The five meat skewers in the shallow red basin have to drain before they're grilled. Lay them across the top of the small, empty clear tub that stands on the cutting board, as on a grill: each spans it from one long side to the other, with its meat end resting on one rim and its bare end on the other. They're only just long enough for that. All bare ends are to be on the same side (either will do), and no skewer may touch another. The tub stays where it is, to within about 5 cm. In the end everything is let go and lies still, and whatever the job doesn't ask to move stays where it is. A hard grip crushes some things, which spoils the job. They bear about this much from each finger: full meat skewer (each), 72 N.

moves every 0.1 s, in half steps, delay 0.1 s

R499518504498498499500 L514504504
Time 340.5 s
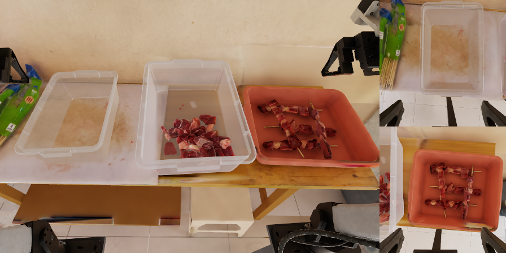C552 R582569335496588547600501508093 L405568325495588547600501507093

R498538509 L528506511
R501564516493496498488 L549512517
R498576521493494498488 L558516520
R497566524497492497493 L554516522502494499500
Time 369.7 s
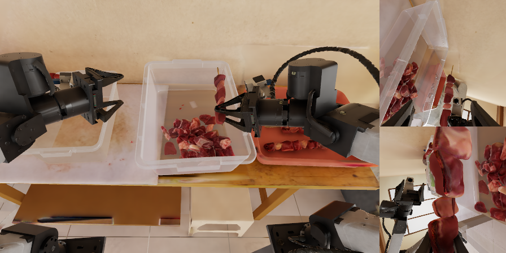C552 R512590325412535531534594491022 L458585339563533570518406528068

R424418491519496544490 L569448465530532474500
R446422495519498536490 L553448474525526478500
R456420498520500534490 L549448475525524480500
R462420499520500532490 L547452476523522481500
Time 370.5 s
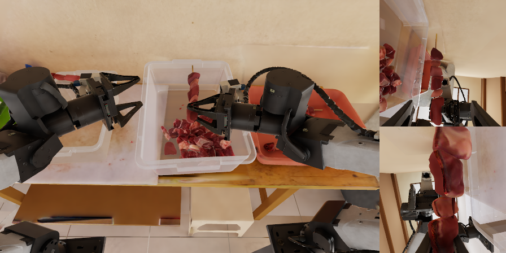C552 R496585322406516529514599491022 L471580332579512561507401510068

R481438491519498522490 L530474483513516488500
R480440489519498522490 L532476480514516490500
R481442491518496520490 L532476480512516490500
R483444491518496518490 L527478484512516490500
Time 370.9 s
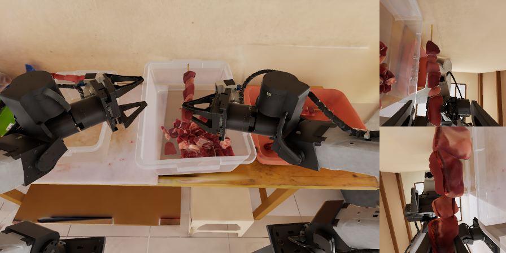C552 R494584321405512529510599492022 L474579331581507558504400506068

R488446493517498516490 L521480487510514491500
R491446492517498516490 L517484489507512494500
R494446493517498516490 L516484489507510494500
R494448493517498514490 L516484489507510496500
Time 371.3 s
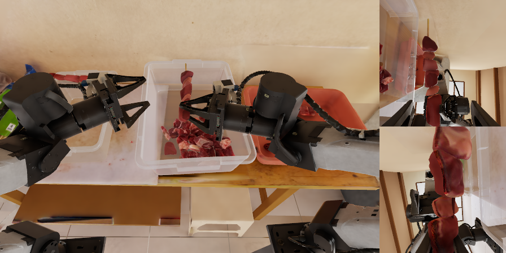C552 R492583321405510529508599492022 L475579330582505556502400505068

R495450491517498514490 L516484489507510496500
R495452491516498512490 L512488490505508496500
R496456493516498512490 L507492494503506497500
R499462496513498509490 L503494497
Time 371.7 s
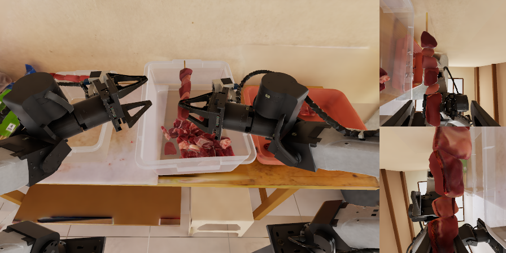C552 R492581321404507528506600494022 L476577329584502554501400502068

R499470498510498507490
R501478498507498504490
R499482498505498503490
R499488498
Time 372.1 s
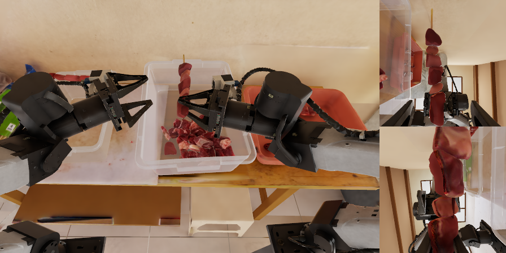C552 R492578320404504528503600498022 L477576329585501552500400501068

R500492500
R498496501
hold
hold
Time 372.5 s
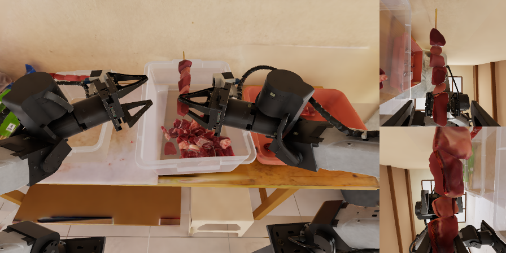C552 R492577320404502528502600499022 L477576329585501552500400501068

hold
hold
hold
hold
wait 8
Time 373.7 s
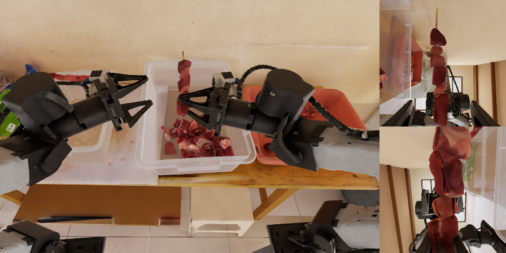C552 R492577320404503528502600499022 L477576329585501552500400501068

hold
L520502503496500501500
L542504507492500500500
L563502517490498501500
L572492533493494498500
L561484538497492497500
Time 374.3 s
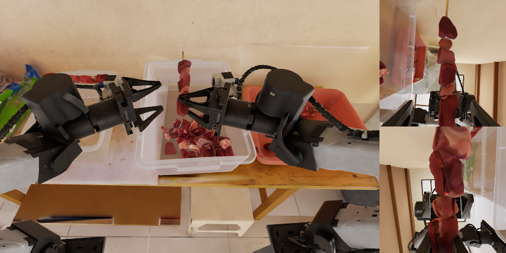C552 R492577320404503528502600499022 L485580328587506549502400507068

L558482548501490496500
L557474552505490494500
L547468547508492493491
L534468536508494491491
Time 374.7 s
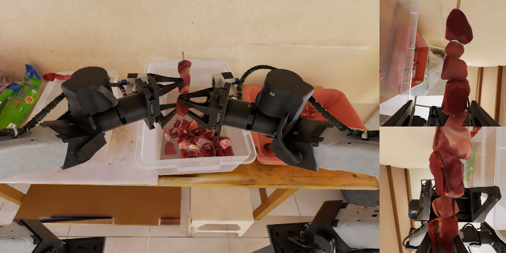C552 R492577320404503528503600499022 L496582334586509550504401511066

L513470521507494494495
L505474515507494494500
L503474510507496494500
L502474508507496494500
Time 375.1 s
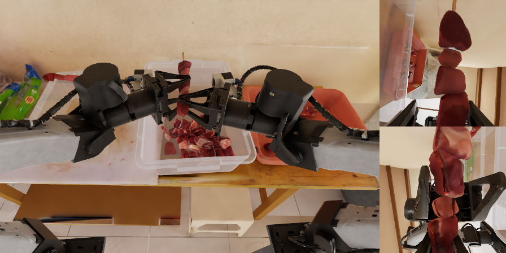C552 R492577320404503528503600499022 L498581337585508551503401511060

L502474508507498494500
L502474508505498494500
L502478508505498494460
L502484506503498497460
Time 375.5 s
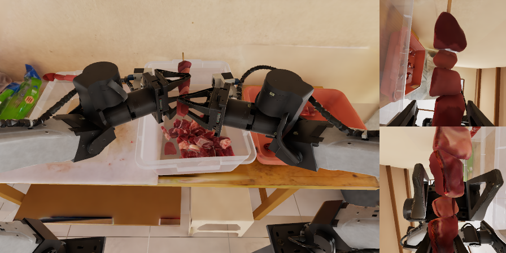C552 R492577320404503528503600499022 L499580337585507552502400510050

L501494502501500498461
R502496499 L500502500500500500474
R502496499 L500502500500500500475
R502496499 L500502500500500500475
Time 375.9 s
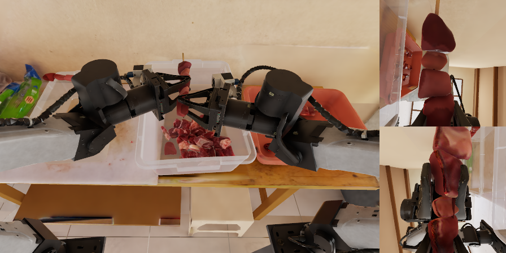C552 R492578320404504528503600498022 L499578338585505553501400508026

R500496500
R500496500502500501539
R499496498502500501539
R500498500500500500530
R502516499494500495500 L499494498
R502522499494502493500 L499492496
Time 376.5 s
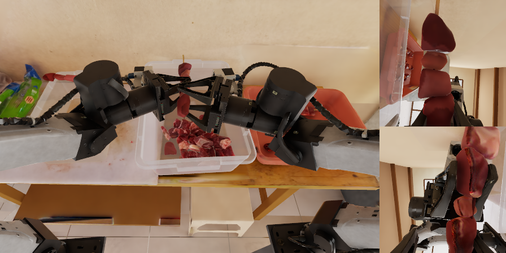C552 R491574321404499528500600502060 L499579338585506553501400509026

R501522498494500493500 L499492496
R502522499494500493500 L499492496
R517520501494502493500 L484494496
R530516502496502495500 L470494496502500501490
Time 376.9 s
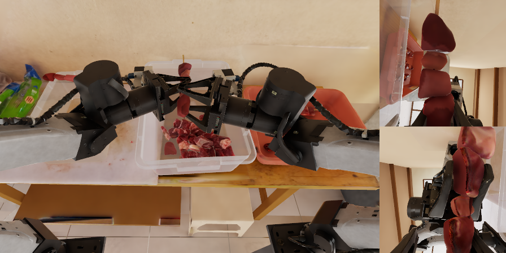C552 R491575320404500528501600501060 L499579338585506553501400509026

R555516503503502489500 L448498499509502510490
R574522505508504483500 L428504502514504519490
R578530504515506473500 L427514507522508531490
R571540500520506463500 L435524505526512540490
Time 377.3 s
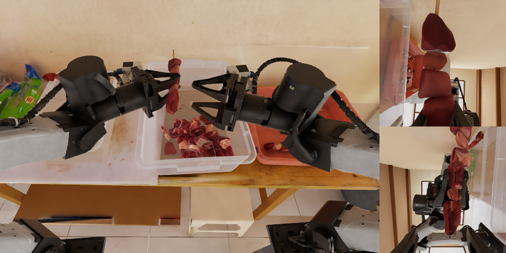C552 R501573322405502532504600506060 L491578340584506555505400505026

R564550498522504456500 L446530499528518546490
R563554502523504451500 L446524501531520547490
R564546504523502451500 L447510503532522547490
R566538504525500451500 L447502505534522546490
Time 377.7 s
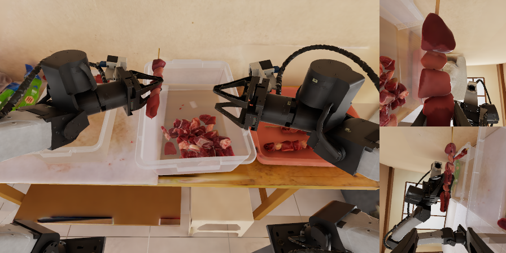C552 R512577323408514538522596519060 L480583343583519553526404494026

R566536499525498449500 L447504503534524546490
R566536497523496450500 L446510501532526547490
R567538495520492448500 L444518502529528548490
R567538495518490449500 L446524501527530548490
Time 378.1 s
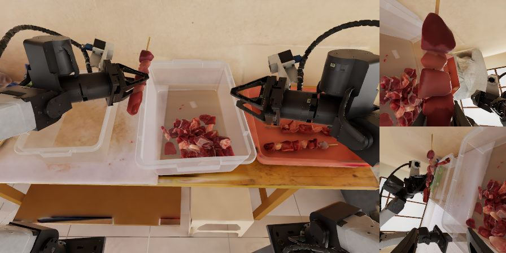C552 R523579326415529544544584531060 L471583346581528552546414476026

R569540494518486447500 L446532501522532548490
R569540492516484447500 L446536499520532546490
R568542490511482447500 L443534498517534545490
R567540487510478449500 L443532496517534545490
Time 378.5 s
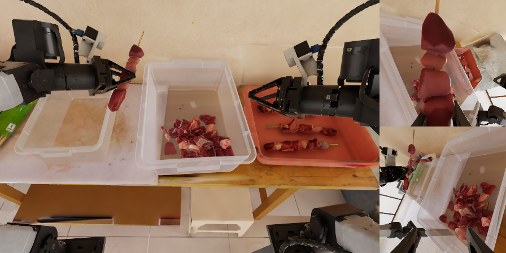C552 R535581328423544547563566541060 L461585350577541549562432460026

R567538487508476450500 L444530495517536543490
R569538486508474450500 L444530494516538541490
R571536485506472450500 L444532494514538542490
R573536485504470451500 L440532495512538542490
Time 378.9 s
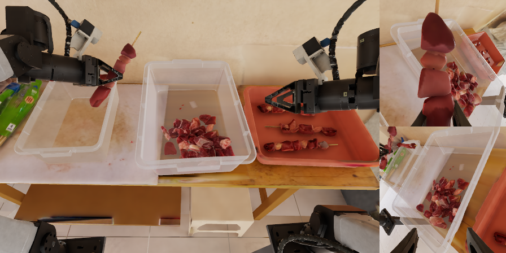C552 R547584329433558545573545551060 L451587353572553544569453445026

R575536486502468451500 L440532493512538540490
R577536484500466452500 L438532493509538539490
R577536484497464453500 L435532492509538539490
R578534483495462454500 L435532492509540537490
